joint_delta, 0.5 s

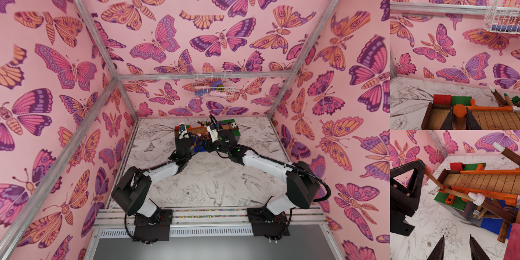R joints 40 89 61 3 -10 24, 346 26 211, 57 70 -43, 54 -71 -44, 29. L joints -38 87 45 39 -43 -5, 407 140 253, 99 10 -5, 10 -99 5, 13. Camera -121 73 886, 64 0 -77, -2 -100 -1

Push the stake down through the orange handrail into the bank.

R500500500500500500501 L494515458554496499487
